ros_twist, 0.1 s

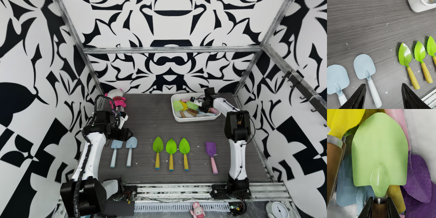R 562 -233 48, 46 13 -88, 82 -44 36, 22. L 269 264 178, 39 -41 -83, -33 -90 29, 55. Camera -118 63 895, 62 -1 -78, -1 -100 0

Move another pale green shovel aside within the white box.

right_twist: {linear: {x: 0.004, y: 0.000, z: 0.134}, angular: {x: 0.00, y: -0.04, z: 0.01}}
right_gripper: {position: 0.000}
left_twist: {linear: {x: 0.000, y: 0.000, z: 0.000}, angular: {x: 0.00, y: 0.00, z: 0.00}}
left_gripper: {position: 0.056}
